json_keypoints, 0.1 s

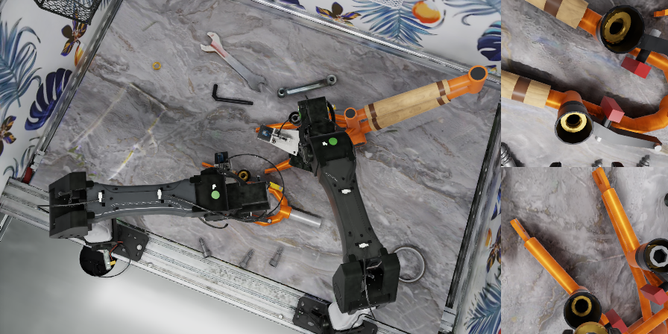R 352 -77 150, 25 20 -95, 96 4 26, 24. L 169 26 120, 16 -6 -99, 45 -88 13, 31. Camera 15 -73 1181, 23 8 -97, 35 -94 0
{"right": {"points": [322.3, -101.4, 263.6, 331.0, -78.1, 144.2, 373.2, -76.3, 155.6]}, "left": {"points": [149.8, 33.8, 238.5, 180.3, 3.4, 123.5, 157.1, 49.0, 116.9]}}

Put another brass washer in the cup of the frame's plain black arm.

{"right": {"points": [324.6, -106.9, 263.0, 335.1, -86.1, 143.6, 373.1, -84.9, 153.6]}, "left": {"points": [149.8, 33.8, 238.5, 180.3, 3.6, 123.5, 157.3, 48.9, 116.9]}}
